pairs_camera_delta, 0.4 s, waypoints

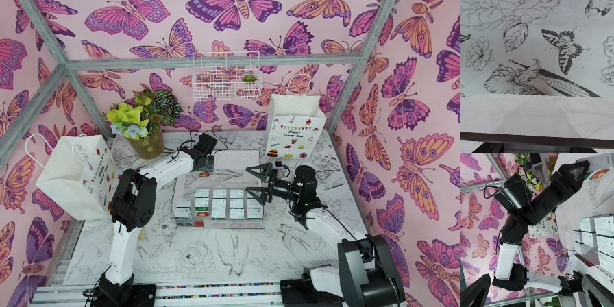R 64 89 808, -93 -22 31, 3 76 65, 92. L -118 47 1041, -3 11 99, 100 3 2, 51. Camera 919, -1 -62 -78

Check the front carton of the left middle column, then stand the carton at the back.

R: position x=+0 y=-1 z=-1 rotation rx=+0.5 ry=-0.6 rz=-0.6 | L: position x=-2 y=-1 z=+0 rotation rx=+0.3 ry=-0.4 rz=-0.1 grip=-9
